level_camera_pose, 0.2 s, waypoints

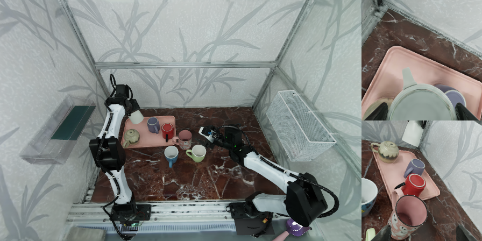R 103 656 457, -77 28 57, 43 -43 80, 65. L -311 662 644, -11 79 60, 88 -20 43, 69. Camera 889, 0 77 64, 100 0 0
R526664364423528557543457580065 L422666411489579560588480543069

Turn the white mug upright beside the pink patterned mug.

R521650363408497540531434568066 L445657397524585546576454546028
